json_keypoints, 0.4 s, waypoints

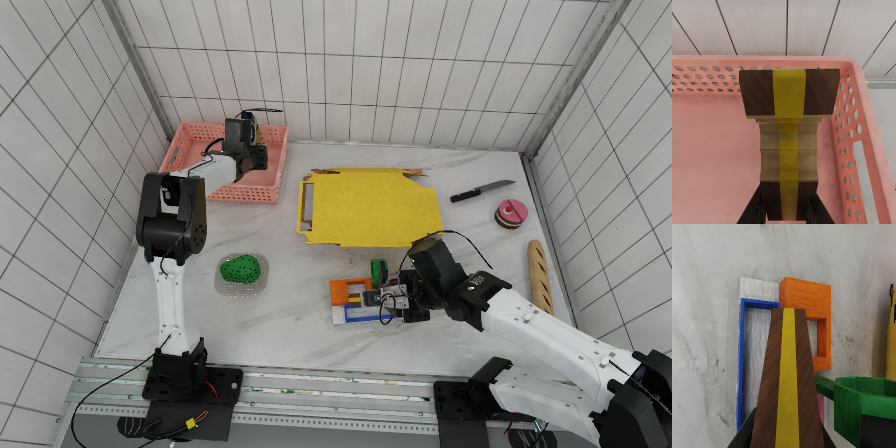R 181 -99 101, 26 53 -81, 91 13 38, 28. L 599 265 94, 77 0 -64, 1 -100 1, 28. Camera -145 0 856, 56 3 -83, 5 -100 1
{"right": {"points": [149.3, -162.6, 198.1, 158.6, -102.0, 92.2, 202.4, -95.7, 110.5]}, "left": {"points": [506.0, 264.8, 170.1, 598.9, 241.4, 94.0, 598.2, 289.3, 93.5]}}

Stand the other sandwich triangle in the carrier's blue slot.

{"right": {"points": [144.8, -163.7, 192.1, 165.3, -100.4, 91.7, 183.7, -97.9, 99.1]}, "left": {"points": [507.4, 266.9, 149.9, 598.5, 257.4, 71.7, 598.4, 277.4, 71.7]}}
